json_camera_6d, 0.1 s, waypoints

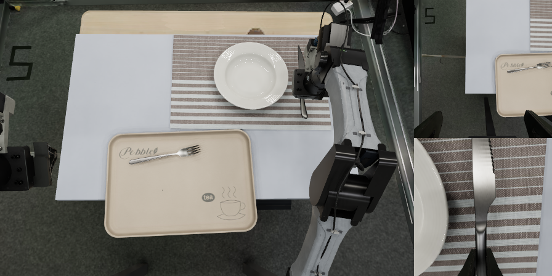R 261 -127 857, -1 8 100, 100 6 1, 13. L -310 30 539, -1 -18 98, 100 -1 1, 92. Camera 832, 2 -29 -96
{"right": {"position": [0.261, -0.127, 0.857], "rotation": [0.059, -0.995, 0.082, 0.998, 0.060, 0.010], "gripper": 0.013}, "left": {"position": [-0.310, 0.030, 0.539], "rotation": [-0.013, -0.984, -0.180, 1.000, -0.015, 0.010], "gripper": 0.092}}

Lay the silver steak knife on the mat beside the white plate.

{"right": {"position": [0.264, -0.129, 0.857], "rotation": [0.068, -0.995, 0.070, 0.998, 0.068, 0.006], "gripper": 0.000}, "left": {"position": [-0.310, 0.030, 0.539], "rotation": [-0.013, -0.984, -0.180, 1.000, -0.015, 0.009], "gripper": 0.092}}
